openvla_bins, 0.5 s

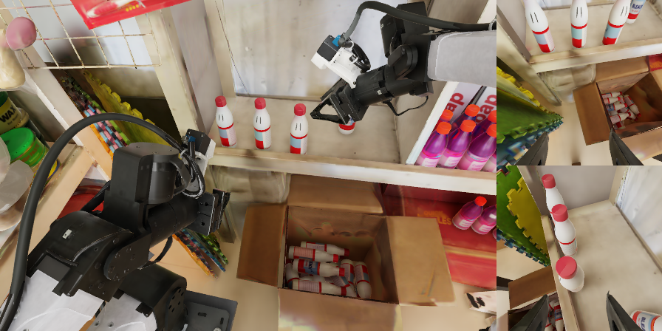R 151 -122 607, -63 13 77, 51 -67 54, 53. L -67 48 525, 37 -15 92, 91 24 -32, 56. Camera 1043, -10 -64 -76

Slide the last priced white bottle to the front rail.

154 124 135 115 189 168 149 128 128 128 128 128 128 159
